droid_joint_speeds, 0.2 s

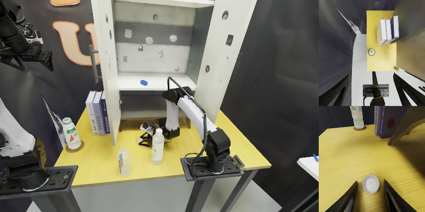R joints 21 162 61 58 -49 -33, 348 -39 17, 19 88 -44, 98 -22 -2, 54. L joints 14 78 98 -85 7 12, 272 357 494, 45 -1 -89, 0 -100 2, 92. Camera -320 -18 683, 84 -15 -52, -14 -99 7

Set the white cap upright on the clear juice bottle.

[0.01, 0.00, -0.02, 0.04, 0.04, 0.03, 0.46, 0.00, 0.00, 0.00, 0.00, 0.00, 0.00, 0.00]
